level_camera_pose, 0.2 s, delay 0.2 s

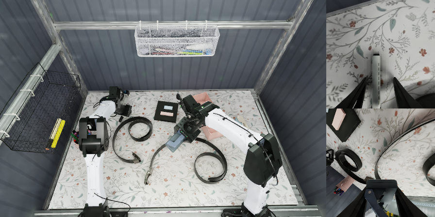R 75 763 441, -36 93 8, 72 33 -61, 56. L -239 881 685, 15 87 47, 96 0 -29, 56. Camera 898, -1 78 62, 100 1 0
R519691360464593508572533439056 L440720421515587547596500471056

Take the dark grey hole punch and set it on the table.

R519691360464593508572533439015 L447694401522576561594500467071
